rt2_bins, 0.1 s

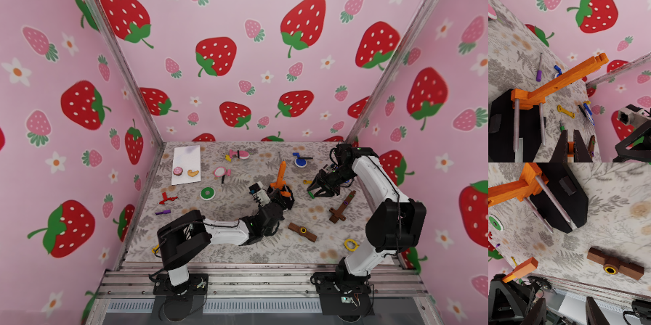R 298 -220 180, -3 56 -83, -43 -75 -49, 37. L 300 -72 178, 91 -37 -19, -8 -60 80, 7. Camera -118 62 886, 63 0 -78, -1 -100 -1

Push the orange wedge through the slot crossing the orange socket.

0 129 131 127 134 138 119 157 128 128 128 128 128 128 255
